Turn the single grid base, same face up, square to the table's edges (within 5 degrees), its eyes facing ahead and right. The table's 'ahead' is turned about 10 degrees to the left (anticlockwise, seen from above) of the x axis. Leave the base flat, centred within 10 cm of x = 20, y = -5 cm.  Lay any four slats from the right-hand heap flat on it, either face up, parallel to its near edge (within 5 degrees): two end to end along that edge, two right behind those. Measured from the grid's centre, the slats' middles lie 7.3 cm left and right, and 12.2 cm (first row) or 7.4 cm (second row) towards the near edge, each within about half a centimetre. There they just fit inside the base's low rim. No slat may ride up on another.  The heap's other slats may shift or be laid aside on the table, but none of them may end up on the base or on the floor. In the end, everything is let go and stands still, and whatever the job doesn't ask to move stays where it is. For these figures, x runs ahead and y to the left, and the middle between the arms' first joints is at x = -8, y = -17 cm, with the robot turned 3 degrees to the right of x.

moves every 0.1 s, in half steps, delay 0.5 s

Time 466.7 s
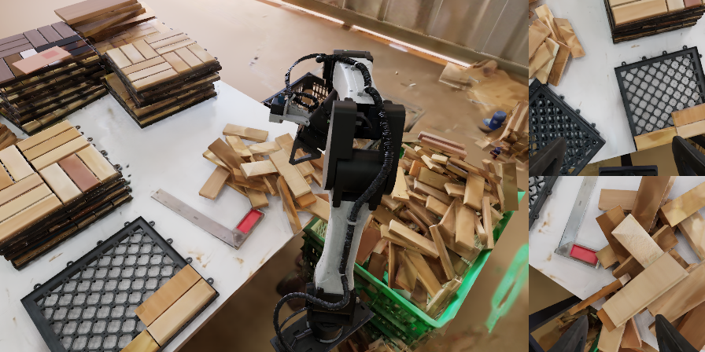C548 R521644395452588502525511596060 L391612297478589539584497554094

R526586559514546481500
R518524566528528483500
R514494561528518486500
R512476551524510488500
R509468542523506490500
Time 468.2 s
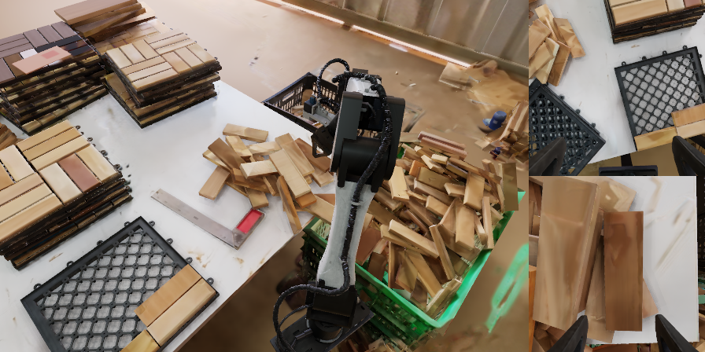C548 R541666419474593524573503569060 L391612297478589539584497554094

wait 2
R500504497
R501506496
R500506497
R498518499
R497530500498502499500
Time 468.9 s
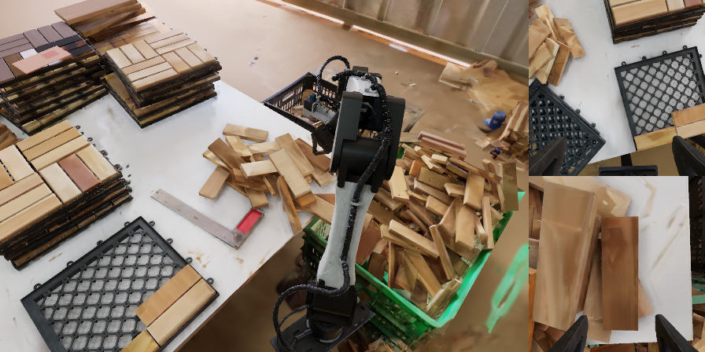C548 R541664420474593526573501569060 L391612297478589539584497554094

R498540499
R497552498
R495558494
R496558495
R496554495
R495554494
R496552492494502501500
R494552491493502500500
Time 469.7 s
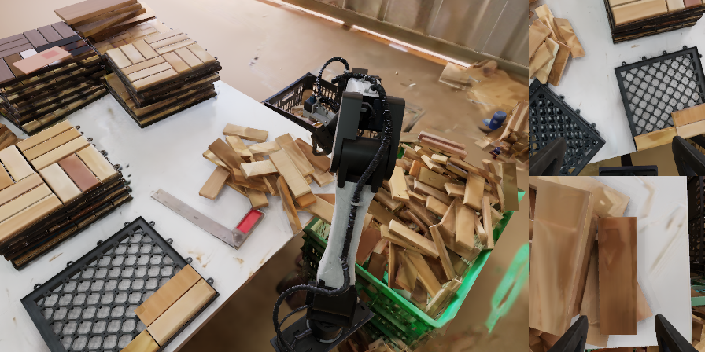C548 R542666421474593527573500569060 L391612297478589539584497554094

R494548491493502500500
R496542492493502500500
R494540491492502501500
R494540488492502501500
R494540488492502501500
